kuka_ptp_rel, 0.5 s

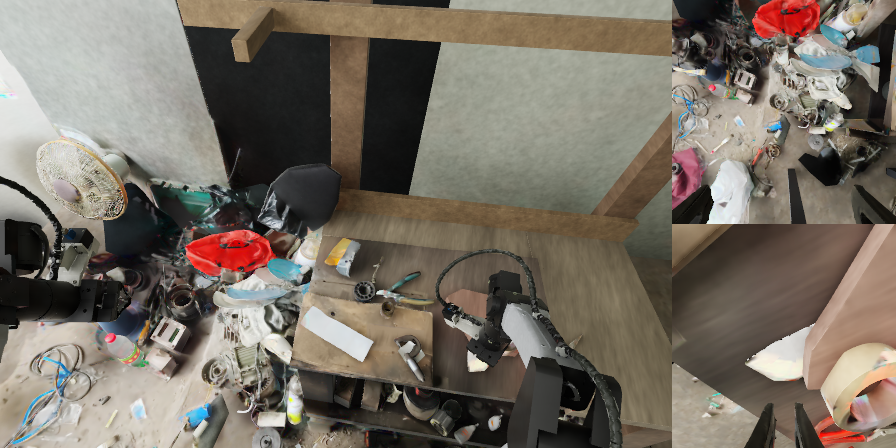R joints -16 94 59 -49 4 -63, 285 -404 55, 8 -10 -99, 72 -68 13, 15. L joints 13 77 98 -83 6 12, 277 354 310, 48 0 -88, -1 -100 0, 93. Camera -41 -60 874, 66 -1 -75, -1 -100 0

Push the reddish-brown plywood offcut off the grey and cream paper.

R: PTP_REL {A1 -0.83, A2 2.67, A3 -3.63, A4 6.42, A5 -0.09, A6 -0.82}
R: GRIP(14.7)
